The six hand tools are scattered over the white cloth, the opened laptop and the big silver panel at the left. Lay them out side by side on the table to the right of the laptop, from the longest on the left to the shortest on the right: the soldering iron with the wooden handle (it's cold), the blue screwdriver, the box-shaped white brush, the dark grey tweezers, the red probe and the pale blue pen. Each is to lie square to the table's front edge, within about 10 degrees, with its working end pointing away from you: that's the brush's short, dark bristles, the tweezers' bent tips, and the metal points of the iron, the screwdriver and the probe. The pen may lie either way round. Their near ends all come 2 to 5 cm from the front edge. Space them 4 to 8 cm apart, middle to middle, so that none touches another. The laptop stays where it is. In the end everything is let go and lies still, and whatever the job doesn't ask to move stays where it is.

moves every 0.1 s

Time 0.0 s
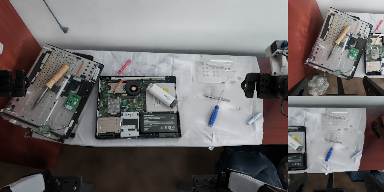C567 R587639317501589546600500499095 L407638316499588547600500503095

R498512499499502501482
R495523497497504502482
R492535495496507502472
R491535495497510502481
R493533496498512502490
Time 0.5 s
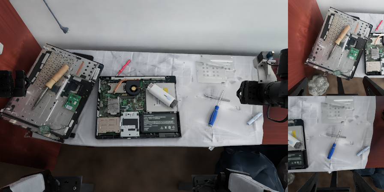C567 R584653315499593538600503495060 L407638316499588547600500503095

R494532497499513501487
R495533498499514501487
R494534498499514500493
R495534498499514500500
R495535498499514500500
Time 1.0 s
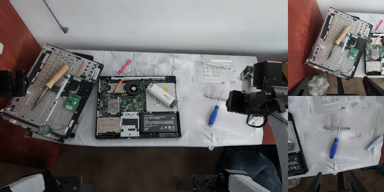C567 R580670312501595530598505482047 L407638316499588547600500503095

R495535498499514499500
R495535499499514499500
R495535500500514498500
R496536501500514498500
R497536502500513497500
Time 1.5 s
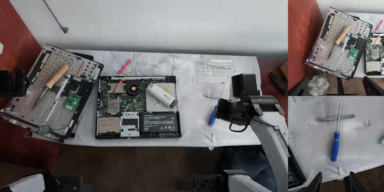C567 R576687309505597524595503469047 L407638316499588547600500503095

R498533504500512497500
R500528506501511497500
R501522506501509497500
R502515505502507498500
R502512505502505498500
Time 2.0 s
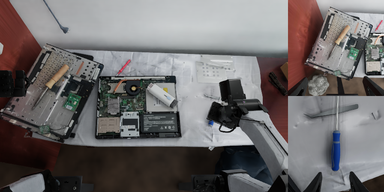C567 R575697310508597522592502460047 L407638316499588547600500503095

R503511505501504498500
R503511504500502498500
R503510503
R503509502
R504509502
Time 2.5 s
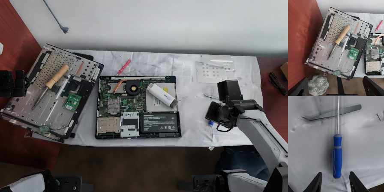C567 R575701312508597523591502459047 L407638316499588547600500503095

R504510501
R504507500
R503504499
R504502499
R504502498
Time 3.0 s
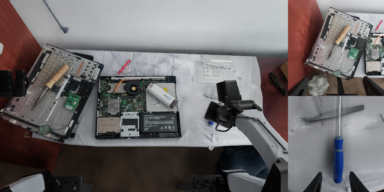C567 R574703313508597524591503459047 L407638316499588547600500503095

R504502497499501497500
R504502497498501497500
R504502496498501497500
R504502496498501498500
R504501497499501498500
R504501497
R504501497499501498500
R504501496498501498500
R504501496498501498500
R505509499
R507518502
R507522503
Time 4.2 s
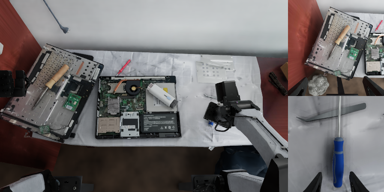C567 R575706313509597523591502458047 L407638316499588547600500503095

R508520505
R506512506
R505508506
R504506504
R505507502
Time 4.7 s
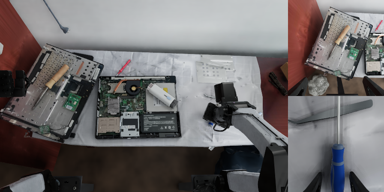C567 R576711314509597523591502458047 L407638316499588547600500503095

R505505501500500498495
R505504500499500498495
R504505499499500498494
R504504498498500499494
R503504498498500499494
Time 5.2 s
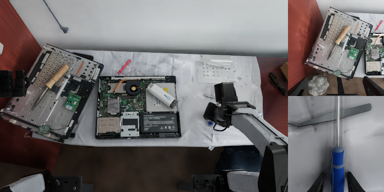C567 R576711315510596524591501458038 L407638316499588547600500503095

R503504497498500499494
R503504497498500499494
R503504496498500499494
R503504496498500499494
R503504495497500499494
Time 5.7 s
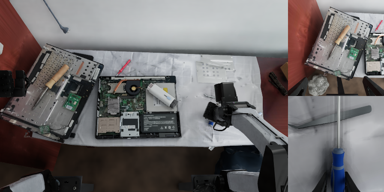C567 R576711316510596525591502458028 L407638316499588547600500503095

R503504495497500499494
R503504495497500499494
R503504495497500499494
R503504494497500499494
R503505494497500499494
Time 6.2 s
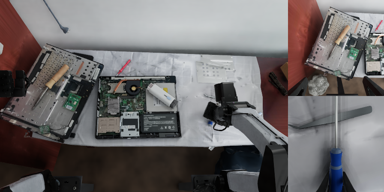C567 R576711316510596525591502458021 L407638316499588547600500503095

R503504494497500499495
R503504494497500499495
R503494494497500499507
R503483494497500499500
R500476493497496499500
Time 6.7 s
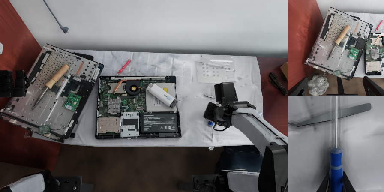C567 R576710315510597523591501458021 L407638316499588547600500503095

R497470494499492499500
R491472491500485500500
R485477485499480500500
R479486481498476500500
R476492480498474500500
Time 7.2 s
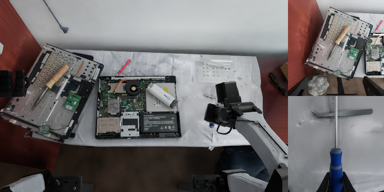C567 R572701312506596526597501475021 L407638316499588547600500503095

R484497484497481500500
R488505485497483500500
R491509488498485500500
R490511489499485500500
R491505494501489500500
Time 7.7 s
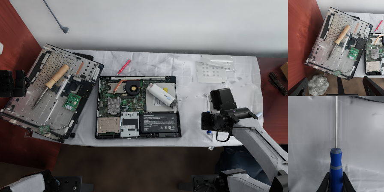C567 R568705306502597523600500494021 L407638316499588547600500503095

R493503500502492501500
R495503503503494501500
R496505502502495501500
R497506501501496501500
R497507501501496501500
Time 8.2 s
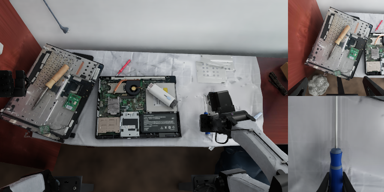C567 R567707306500597525600500499021 L407638316499588547600500503095

R497506501501496501500
R497505500500497501500
R497502501
R498500501
hold
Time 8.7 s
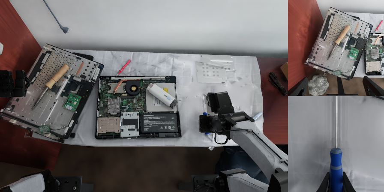C567 R567709306500597525600500500021 L407638316499588547600500503095

hold
R498500500
R498500500
hold
R498502501
R498504501
R498506502
R498507501500498500500
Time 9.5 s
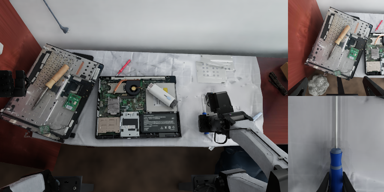C567 R567710307499597525600500501021 L407638316499588547600500503095

R498505500500498500519
R498503500500498500519
R498501500500499500512
hold
R499501499
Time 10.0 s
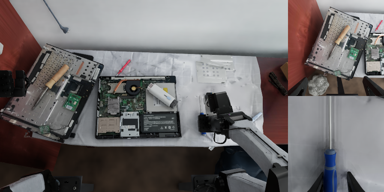C567 R566710307499597526600500502039 L407638316499588547600500503095

R499501498
R499488497
R499475496
R499462497499493499500
R500454500499486497500
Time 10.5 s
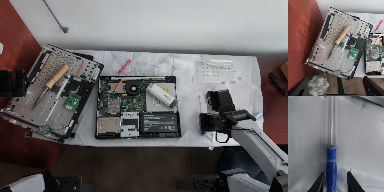C567 R566704308499597526600500504039 L407638316499588547600500503095

R503459500496479495500
R507466498493475494500
R512471500491473493500
R515475503490472493500
R517478508490471494500
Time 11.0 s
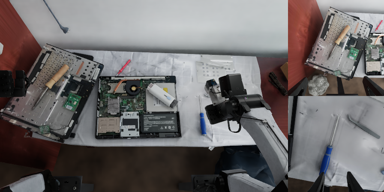C567 R570690312500598522594493532039 L407638316499588547600500503095

R518481511491470495500
R519485515491470496500
R519488516492469497500
R518493517492469498500
R517496518493469499500
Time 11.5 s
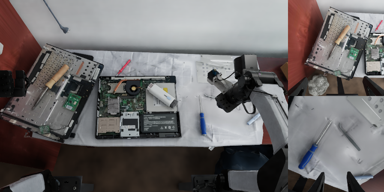C567 R579686322499599514578492562039 L407638316499588547600500503095

R515501518493468500500
R514505518493468500500
R512510515494468501500
R511512514494469502500
R508515511495469503500
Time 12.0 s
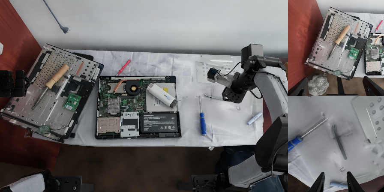C567 R585690331497600507551496586039 L407638316499588547600500503095

R506517511496470503500
R503520508497471504500
R501520508498474504500
R500517507499479504500
R499514506499486503500
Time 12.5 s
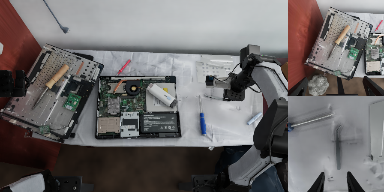C567 R587699334493600502523500597039 L407638316499588547600500503095

R499511505500492502500
R499510503499496502500
R499510501499498502500
R498512498498499502500
R498512497497499503500
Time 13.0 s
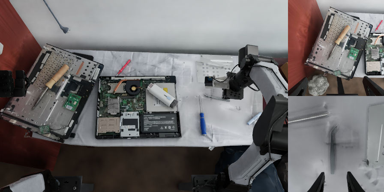C567 R587702337494600504518497598039 L407638316499588547600500503095

R498514495496499503500
R498512494496500503500
R498509494496500502500
R498506493496500502500
R498505493496500502500
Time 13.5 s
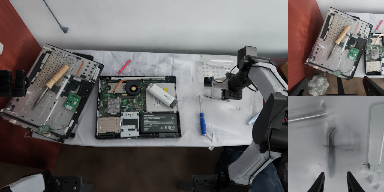C567 R587704338493600504517497598039 L407638316499588547600500503095

R498504492496500502500
R498504492496500502500
R498504492496500502500
R498504492496500502500
R498504492496500502500
R498504491496500502500
R498504492496500502500
R498504492496500502500
R498503493496500502500
R499502493497500502500
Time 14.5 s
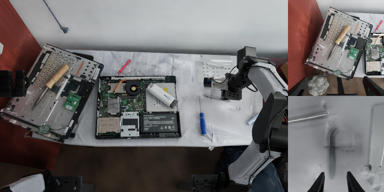C567 R587705337493600504517498599039 L407638316499588547600500503095

R499502493497501502500
R499501494497501502500
R499501494497501501500
R499501494497501501500
R499501494497501501500
R499501494497501501500
R499501494497501501500
R499501495
R500501496
R500500498
hold
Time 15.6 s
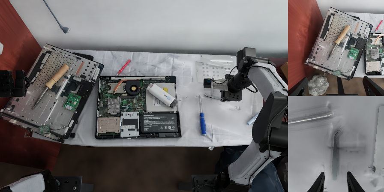C567 R587705336492600501517500599039 L407638316499588547600500503095

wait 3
R499508500
R498516499500503500500
R498518500
R498517502
R499511506
